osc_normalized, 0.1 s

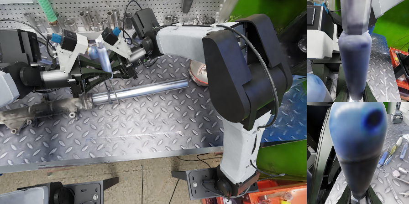R 336 99 119, -29 92 -25, 95 25 -19, 22. L 307 81 168, 18 -95 -24, -95 -23 21, 21. Camera 59 0 552, 37 -8 -93, -10 -99 5

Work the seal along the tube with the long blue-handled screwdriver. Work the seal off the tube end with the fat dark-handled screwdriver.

[0.001, -0.003, 0.000, 0.004, -0.007, -0.006, 1.00, -0.001, -0.003, -0.001, -0.001, 0.001, -0.006, 1.00]
